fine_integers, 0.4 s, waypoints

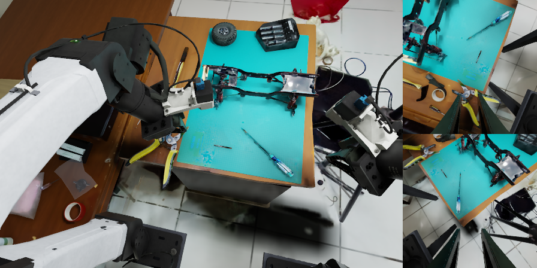R 237 -179 128, 31 45 -84, 81 -59 -2, 36. L 253 131 113, 15 -36 -92, -93 -36 -1, 29. Camera 62 -2 559, 36 17 -92, 21 -97 -10
23726,-17867,12838,-24834,-12466,-7154,3608,25281,13073,11320,23734,-16306,4980,2899

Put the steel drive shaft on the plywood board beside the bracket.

23717,-17863,12828,-24806,-12476,-7167,3550,25280,6338,7582,20811,-18991,4288,2786
